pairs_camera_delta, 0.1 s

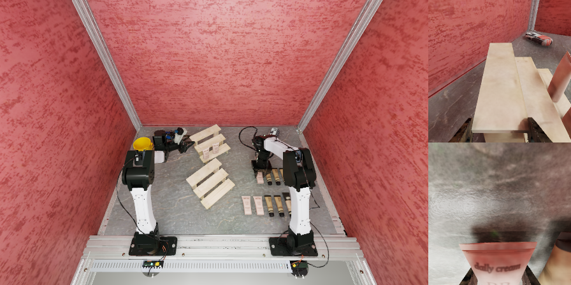R 258 189 982, -1 81 59, 100 1 1, 42. L -136 -15 1008, 81 -29 50, 55 66 -52, 51. Camera 894, 1 -63 -78

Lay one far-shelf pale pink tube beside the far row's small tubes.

R: position x=+0 y=-9 z=-9 rotation rx=+0.5 ry=-0.4 rz=+0.4 grip=+11 | L: position x=+0 y=+0 z=+0 rotation rx=-0.1 ry=+0.1 rz=+0.0 grip=-8
